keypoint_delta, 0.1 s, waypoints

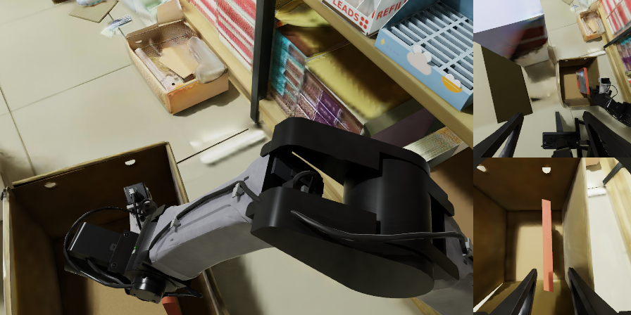R -126 657 273, -14 85 51, 94 -4 33, 49. L -403 267 175, -13 87 48, 97 0 26, 92. Camera 439, 0 82 57, 100 0 0

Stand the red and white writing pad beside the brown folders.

R493512500487500491495504498 L500500500
